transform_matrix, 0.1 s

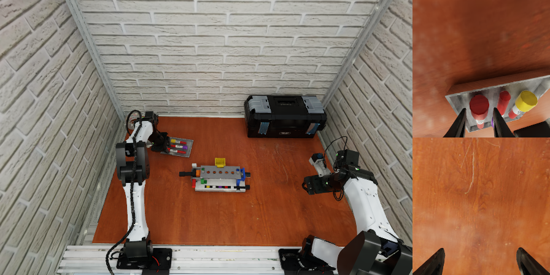R 247 -363 133, 36 6 -93, 16 -99 0, 80. L 498 279 27, 14 -35 -93, 96 -17 21, 30. Camera -118 80 895, 62 0 -78, 0 -100 1
right matrix: 0.918 0.162 0.362 0.247 0.151 -0.987 0.061 -0.363 0.367 -0.001 -0.930 0.133; gripper: 0.080
left matrix: 0.230 0.963 0.141 0.498 0.922 -0.169 -0.347 0.279 -0.311 0.210 -0.927 0.027; gripper: 0.030

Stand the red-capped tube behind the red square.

left matrix: 0.227 0.964 0.139 0.497 0.925 -0.169 -0.340 0.279 -0.305 0.206 -0.930 0.024
